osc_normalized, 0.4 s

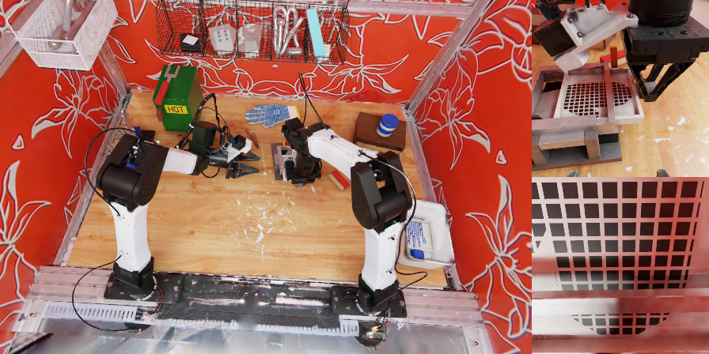R 339 -115 47, 1 0 -100, 14 -99 0, 22. L 372 28 91, 4 -97 -26, -100 -4 -1, 43. Camera -118 -13 857, 50 1 -86, 6 -100 2

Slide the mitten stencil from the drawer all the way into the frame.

[0.063, 0.016, -0.004, -0.001, -0.003, 0.003, 0.57, 0.000, 0.000, 0.000, 0.000, 0.000, 0.000, 0.05]
